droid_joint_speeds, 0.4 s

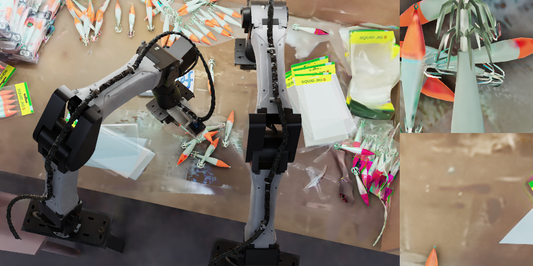R joints 12 133 132 -88 1 3, 443 -135 134, 3 0 -100, 17 -99 0, 20. L joints -28 113 86 -65 18 99, 294 18 75, -18 -25 -95, -80 60 0, 14. Camera -75 -114 1168, 30 6 -95, 21 -98 0

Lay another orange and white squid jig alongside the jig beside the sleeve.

[0.13, -0.41, -0.70, 0.35, 0.02, 0.35, 0.52, 0.30, -0.31, -0.36, 0.26, -0.25, -1.45, 0.92]
